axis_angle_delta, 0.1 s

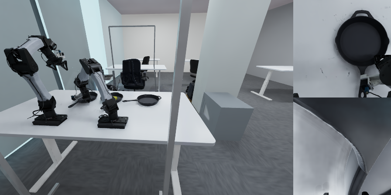R 304 122 27, 42 14 -90, 76 49 43, 36. L 275 279 328, 49 0 -87, 0 -100 0, 94. Camera -650 -505 487, 92 6 -40, 7 -100 0

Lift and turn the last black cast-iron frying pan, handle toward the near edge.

right position: -4.4 -1.7 1.9; rotation: -0.09 0.96 0.25 9.5; gripper: 3.6
left position: 0.0 0.0 0.0; gripper: 9.5
